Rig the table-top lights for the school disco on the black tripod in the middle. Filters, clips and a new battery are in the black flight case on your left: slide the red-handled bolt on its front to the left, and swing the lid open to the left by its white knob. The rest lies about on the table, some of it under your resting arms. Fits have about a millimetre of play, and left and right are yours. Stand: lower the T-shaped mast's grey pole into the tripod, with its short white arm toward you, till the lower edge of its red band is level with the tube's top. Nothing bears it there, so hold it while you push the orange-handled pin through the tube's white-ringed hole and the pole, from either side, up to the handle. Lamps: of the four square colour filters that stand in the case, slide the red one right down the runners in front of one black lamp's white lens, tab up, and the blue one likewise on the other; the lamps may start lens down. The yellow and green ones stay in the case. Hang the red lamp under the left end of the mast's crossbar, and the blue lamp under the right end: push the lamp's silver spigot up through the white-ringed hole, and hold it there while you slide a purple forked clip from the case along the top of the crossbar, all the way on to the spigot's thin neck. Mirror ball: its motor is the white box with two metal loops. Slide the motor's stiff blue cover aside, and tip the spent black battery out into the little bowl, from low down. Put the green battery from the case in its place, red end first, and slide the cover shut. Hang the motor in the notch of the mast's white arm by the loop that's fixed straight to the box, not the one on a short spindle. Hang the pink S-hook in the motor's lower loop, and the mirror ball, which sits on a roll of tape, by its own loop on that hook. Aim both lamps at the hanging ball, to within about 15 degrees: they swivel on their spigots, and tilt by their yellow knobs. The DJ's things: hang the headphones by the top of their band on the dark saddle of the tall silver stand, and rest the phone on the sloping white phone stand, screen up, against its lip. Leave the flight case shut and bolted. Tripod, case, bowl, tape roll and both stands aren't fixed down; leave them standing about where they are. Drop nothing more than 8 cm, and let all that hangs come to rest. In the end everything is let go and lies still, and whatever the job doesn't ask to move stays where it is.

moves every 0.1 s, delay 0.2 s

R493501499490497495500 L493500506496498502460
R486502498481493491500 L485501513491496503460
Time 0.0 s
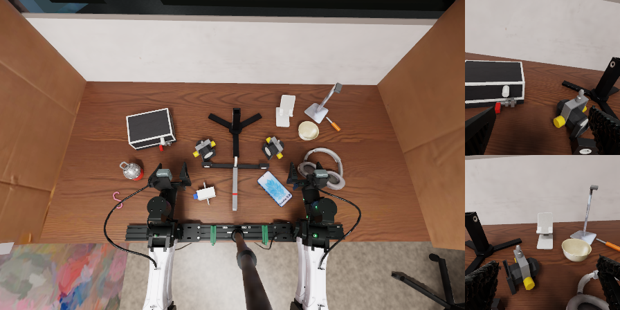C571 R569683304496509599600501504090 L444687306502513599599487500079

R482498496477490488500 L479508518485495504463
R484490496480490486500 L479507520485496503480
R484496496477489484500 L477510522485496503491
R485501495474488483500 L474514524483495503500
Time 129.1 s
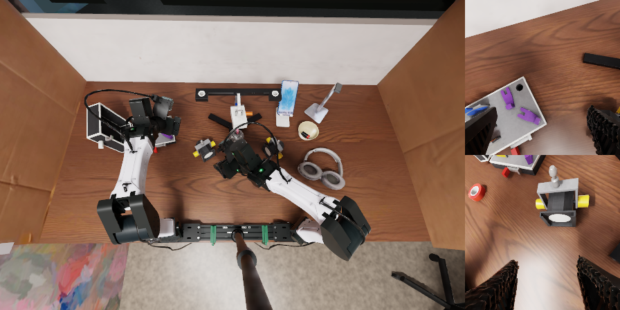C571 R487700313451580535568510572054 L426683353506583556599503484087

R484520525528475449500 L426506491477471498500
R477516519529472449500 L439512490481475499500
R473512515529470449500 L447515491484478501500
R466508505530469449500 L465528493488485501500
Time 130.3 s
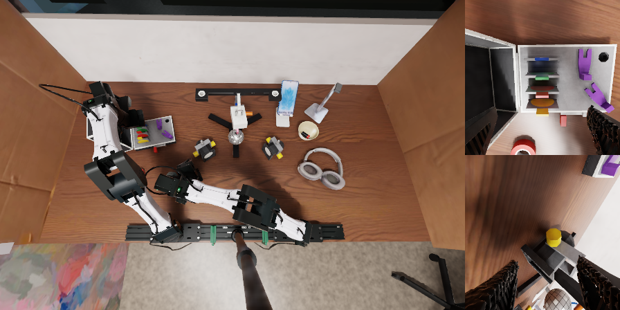C571 R458715314504565576461431561054 L396697351494596526598500520087

R506500517503502497500 L502511492496498499500
R501502507502501498500 L501509494496498499500
R498502503 L501507495497499500500
R498502503 L501503497
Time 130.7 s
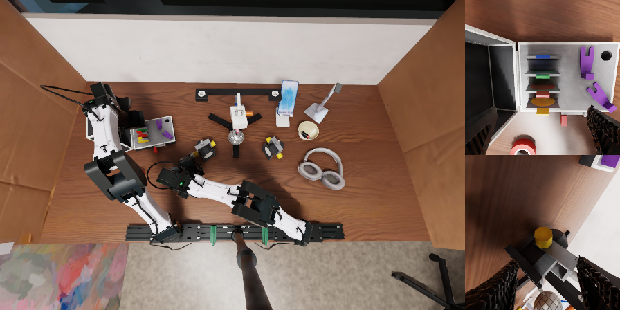C571 R460714319506563578460430560054 L396699350494597524598500522087

R498502503 L501502498
R498503502
R499503502
R500502501
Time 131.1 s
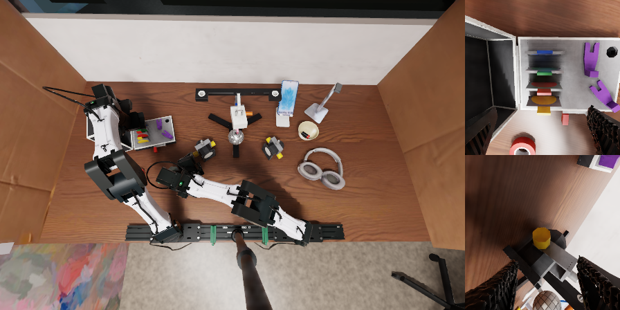C571 R460714320507562578460430559054 L396700349494597522597501522087

hold
hold
hold
hold
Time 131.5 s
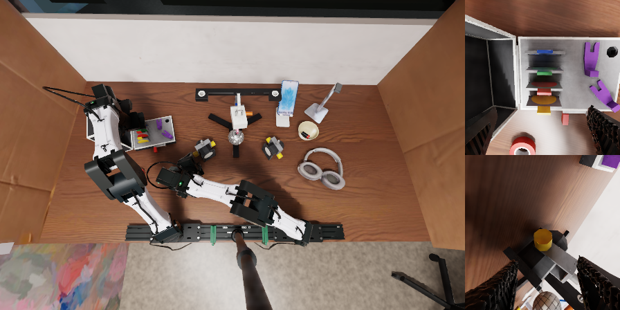C571 R460715320507561579460430559054 L396700349494597522597501522087

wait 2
R499505506 L500499500500500500461
R499511511501500500500 L500499500500500500461
R501517516 L500499501500500500483
R505520518500501496500
R505519518499501496500 L500508503501500500500
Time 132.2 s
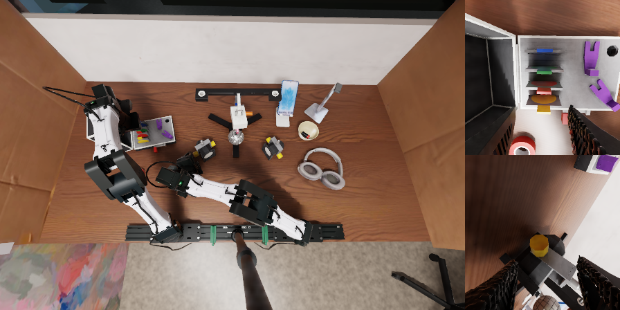C571 R458717322505560580462428557054 L396700349494597521597501522049

R503516516 L500516504502500500500
R501509511 L501525504
R501504506 L502530501500500499500
R500501502 L502529501
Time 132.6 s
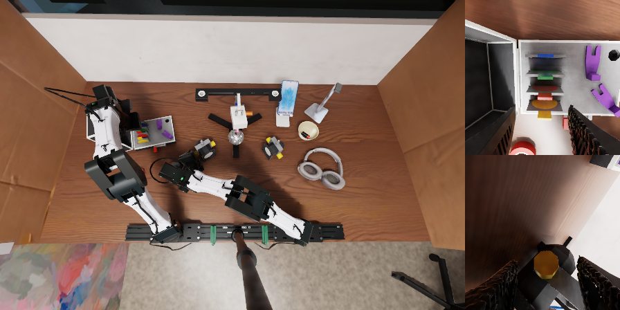C571 R459722328508560579460429558054 L396704350493597524597502522049

L503528500500500499500
R501502501 L503520499
R501502501 L503512499
R501502501 L503506500
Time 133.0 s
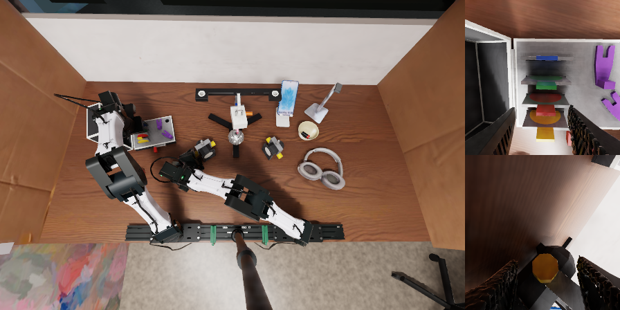C571 R459722328508560580460429558054 L396711351493597524597502523049

R501502500 L503505500
L503505500
L503505500
L503503500
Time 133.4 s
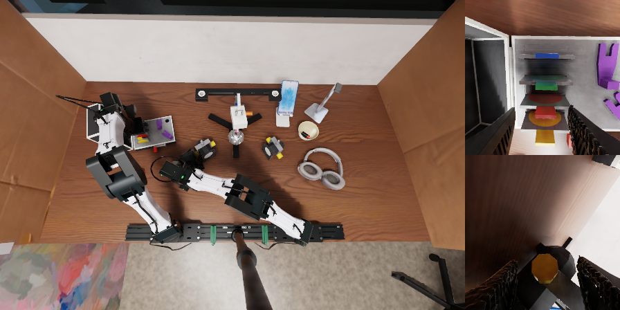C571 R459722328508560579460429558054 L396711350493597524597502523049

L502502501
hold
hold
hold
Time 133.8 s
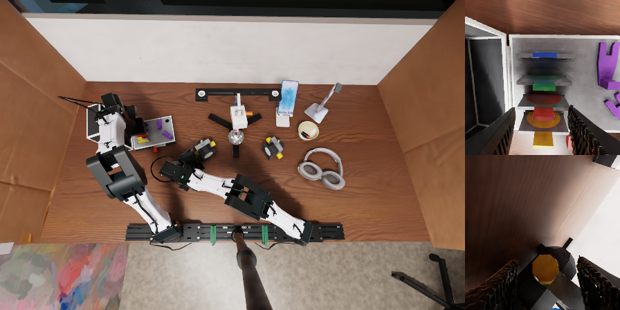C571 R459723328508561579460429558054 L396712351493597524597501523049

hold
R500501500501500499460 L500501500500500499460
R500501500501500500460 L500500500500500499460
R501501500500500499467 L500500500501500499475
R501501500500500499479 L500499500501500500483
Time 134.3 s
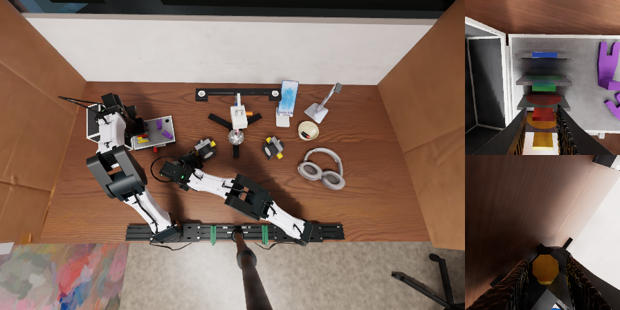C571 R459723328508561579460429558022 L396712350493597524597501523019

R501501500500501499479 L500499500500500500483
R501501500500501499479 L500499500500500500483
hold
hold
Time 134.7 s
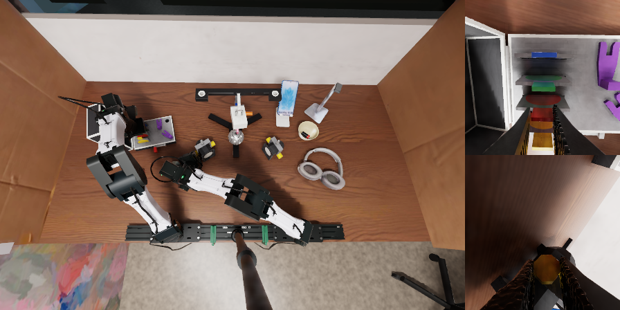C571 R459723328508560579460429558022 L396712351493597524597501523019

hold
hold
hold
hold
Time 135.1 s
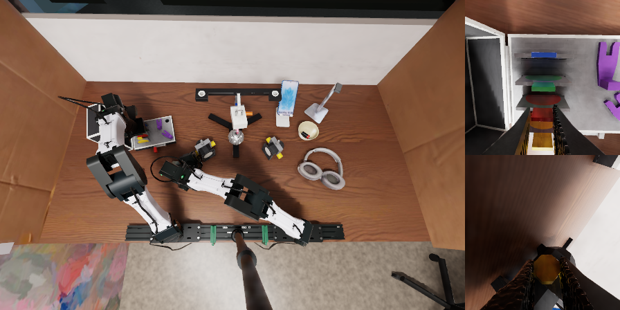C571 R459723328509560579460429558022 L396712351493597524597501523019

R500476500501500503490 L498473503504500501490
R499452500502500505490 L497448506507500503490
R499441500503499504490 L497437506508500503490
R495431502504497506490 L496433506509500504490
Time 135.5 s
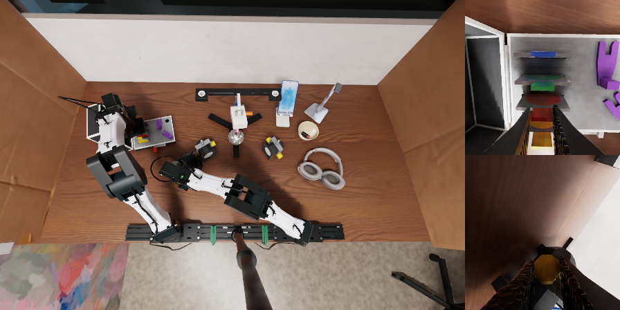C571 R460723328511561578458431559022 L397710350494597524597500523019

R486425502509483498490 L499431504510499504490
R480425499513470487490 L499429503511498504490
R476435488516464476490 L510419501514496503490
R476450477517464466490 L519409500517494502490
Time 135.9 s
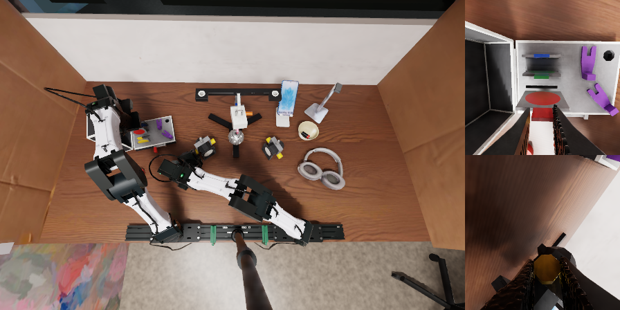C571 R457709329500556583449429548022 L397695350494596526597500524019

R477463475515471469490 L529400493520490499490
R482466479513478475490 L533396486522487497490
R493466490510488485490 L537403474521483493490
R500468496508494492490 L541410467520480490490
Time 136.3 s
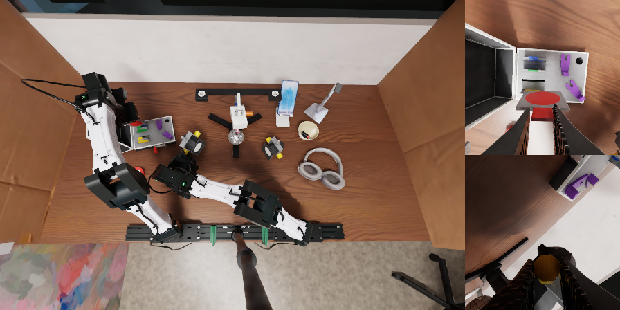C571 R449705323489549586422442524022 L405674348494593537595495530019

R503470499506498497490 L548429458515476485490
R502470498505499500490 L553444452511474481490
R502471498505499502490 L556461446505471477490
R501470498505499502490 L557475442501469475490
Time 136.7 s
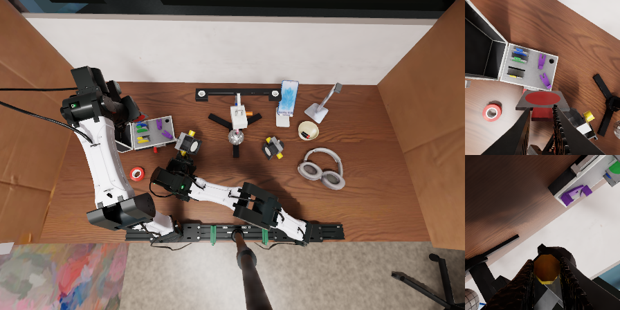C571 R449705322490548587416448518022 L423650333497587548584475549019

R501472498504499502490 L553491447497468476490
R500476498503500503490 L549501452494468478490
R499485497502500503490 L541510467494472482490
R499496498 L534515479495476486490
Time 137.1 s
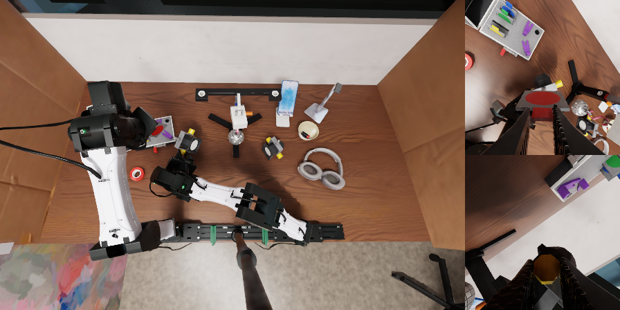C571 R450699323489545589417447516022 L441647318507589545564462567019

R499503498 L523522494496482492490
R500505499 L517527503498487496490
R500504500 L507526506499490498490
R500504500 L501523504499492500490
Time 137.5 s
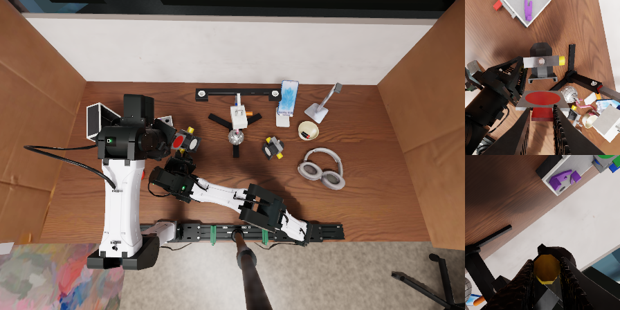C571 R449697322488544589418446516022 L453658316512591539546460579019

R500503500 L496510501501494501490
R499502500 L496501498502497502490
R499502500 L495495497503498502490
L495493498503498503490
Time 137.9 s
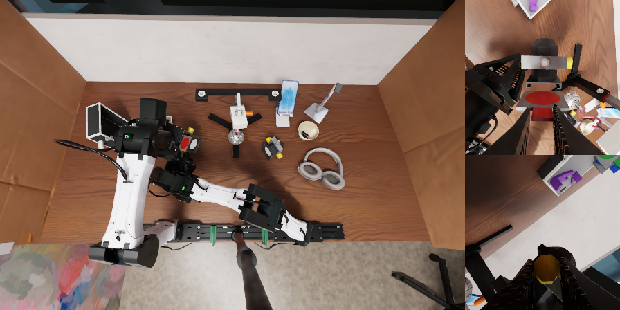C571 R449697322488544589417446516022 L454663318512592537542462582019

R499502500 L496493497503499503490
R499502500 L495493498503499503490
L496493498503499502490
L497495498502499502490
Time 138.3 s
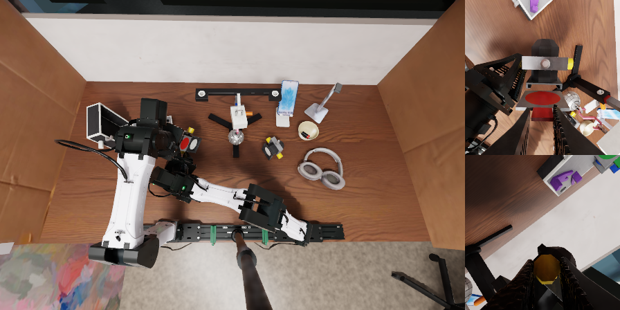C571 R449697322488544589417446516022 L454663317511592538542461582019

L498497499
hold
hold
hold
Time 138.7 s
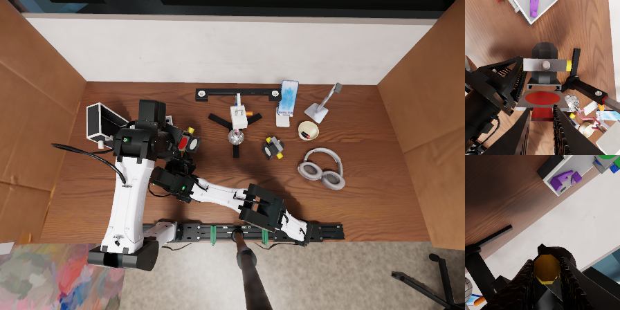C571 R449697322488544589417446516022 L453662317509592539542461582019

hold
L503504502
L505509504
L506513506
L505517504498500500490
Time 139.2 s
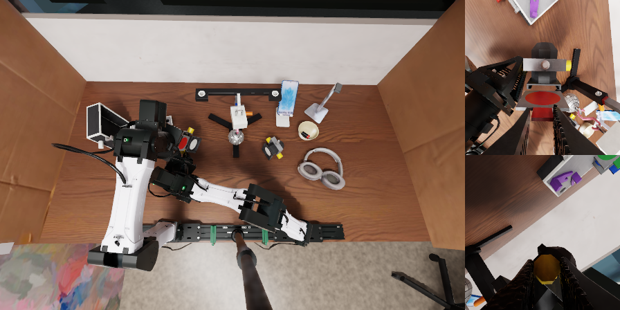C571 R449697322488544589417446516022 L454662318509591540542460581019

L502513502
L501510501
L500507501
L500507501
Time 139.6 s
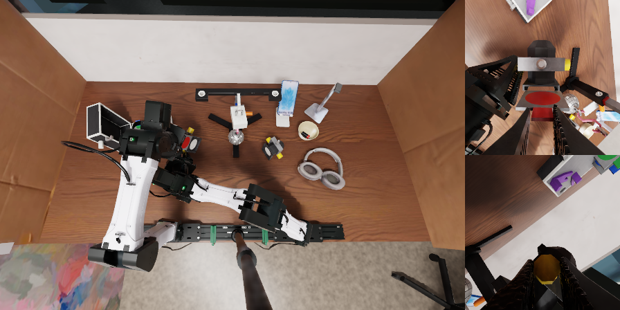C571 R449697322488544589417446516022 L455665319509591540542460581019

L500507501
L500507501
L500505500
L500504501
L500503501
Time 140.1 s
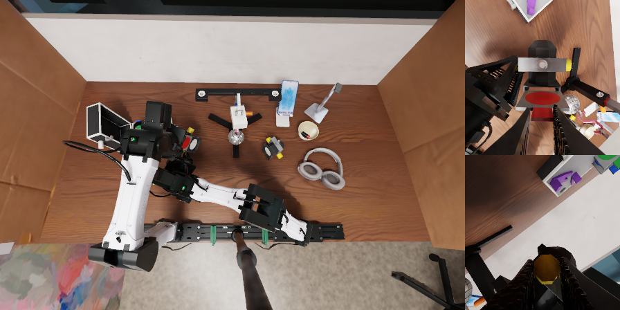C571 R449697322488544589417446516022 L455666319509591539542460582019

L500502501
L500502501
hold
hold
hold
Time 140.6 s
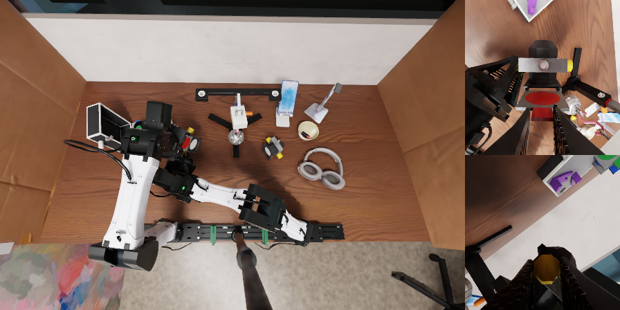C571 R449697322488544589417446516022 L455666319509592539542461582019

hold
hold
hold
hold
hold
